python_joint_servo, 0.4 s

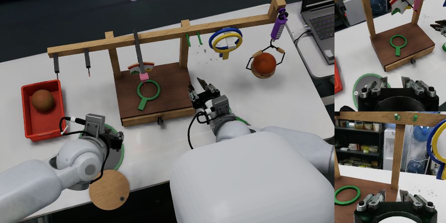R joints -20 37 -44 106 69 -3 47, 597 -183 148, 91 8 -41, 11 -99 5, 31. L joints -37 -32 85 -126 -117 24 -42, 461 97 218, 51 -30 -80, -49 -87 1, 32. Camera -31 79 1314, 42 -12 -90, -27 -96 0
right.servo_j([-0.356, 0.648, -0.775, 1.851, 1.210, -0.058, 0.814])
right.gripper.move(0.031)
left.servo_j([-0.647, -0.555, 1.481, -2.206, -2.036, 0.419, -0.728])
left.gripper.move(0.032)

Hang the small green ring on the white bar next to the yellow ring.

right.servo_j([-0.230, 0.766, -0.743, 1.794, 1.443, -0.364, 0.815])
right.gripper.move(0.030)
left.servo_j([-0.719, -0.531, 1.459, -2.085, -1.773, 0.578, -0.296])
left.gripper.move(0.022)
